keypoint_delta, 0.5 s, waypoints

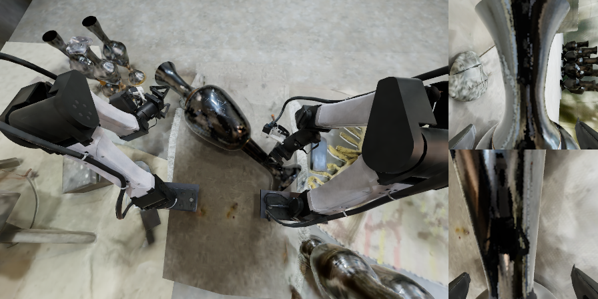R 170 600 131, -50 84 -22, 55 50 67, 91. L -273 543 385, 43 37 82, 34 -91 23, 92. Camera 709, -4 97 26, 100 4 0

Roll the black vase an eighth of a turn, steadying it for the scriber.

R489516490497490490500502491 L500500500502496501499504499
